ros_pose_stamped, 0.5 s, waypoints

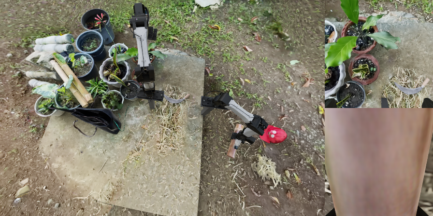R -201 -602 95, -13 -15 -98, 28 94 -18, 72. L 274 296 800, 47 -1 -88, -1 -100 0, 95. Camera -410 110 1578, 28 3 -96, 13 -99 1
right_pose: {position: {x: -0.2010, y: -0.6024, z: 0.0955}, orientation: {x: -0.146, y: -0.984, z: 0.085, w: 0.055}}
right_gripper: {position: 0.0716}
left_pose: {position: {x: 0.2744, y: 0.2955, z: 0.7998}, orientation: {x: 0.970, y: -0.004, z: 0.245, w: 0.003}}
left_gripper: {position: 0.0946}

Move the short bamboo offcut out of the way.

right_pose: {position: {x: -0.2695, y: -0.5856, z: 0.1163}, orientation: {x: -0.223, y: -0.966, z: 0.105, w: 0.074}}
right_gripper: {position: 0.0303}
